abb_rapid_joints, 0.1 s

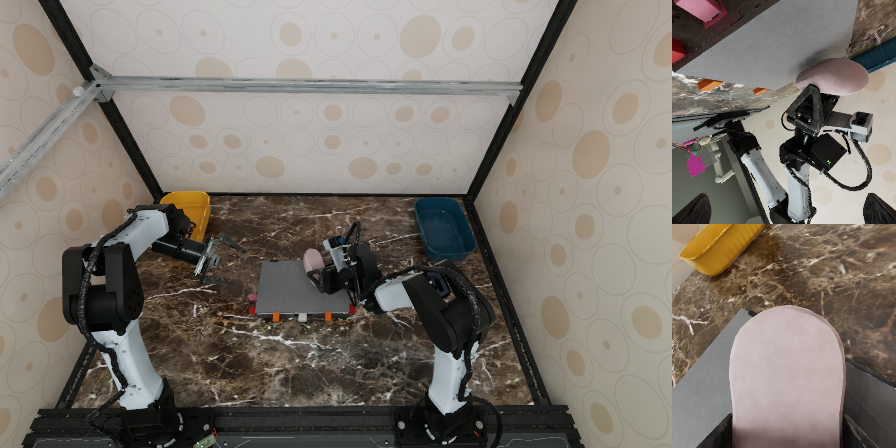R joints 29 108 44 33 -24 15, 371 -23 73, 50 74 -46, 60 -67 -43, 60. L joints 4 114 86 -80 60 -43, 333 184 159, -8 -88 -47, 87 -29 40, 85. Camera -129 -50 875, 65 -2 -76, -1 -100 2
T_ROB_R: MoveAbsJ [29.0,107.6,44.3,32.9,-23.8,14.9], vmax, fine, tool0;
T_ROB_R: g_MoveTo 60.0;
T_ROB_L: MoveAbsJ [4.4,113.8,85.9,-80.3,60.4,-42.6], vmax, fine, tool0;
T_ROB_L: g_MoveTo 85.4;

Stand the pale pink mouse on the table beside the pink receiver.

T_ROB_R: MoveAbsJ [31.0,120.2,46.6,66.2,-47.0,1.7], vmax, fine, tool0;
T_ROB_R: g_MoveTo 48.8;
T_ROB_L: MoveAbsJ [3.1,114.8,86.2,-80.5,64.5,-67.3], vmax, fine, tool0;
T_ROB_L: g_MoveTo 85.7;
